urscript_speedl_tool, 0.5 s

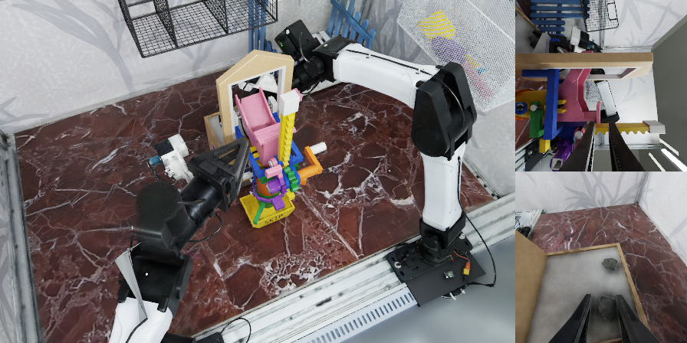R -15 678 563, -78 58 -23, -28 1 96, 34. L -26 509 346, 57 -2 82, 0 -100 -2, 19. Camera 857, 0 86 51, 100 0 0

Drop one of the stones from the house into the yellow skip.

speedl(in_tool([0.001, 0.001, 0.000, 0.01, 0.01, 0.00]), a=5) # right
rq_move(190) # right
speedl(in_tool([0.000, 0.000, 0.000, 0.00, 0.00, 0.00]), a=5) # left
rq_move(201) # left
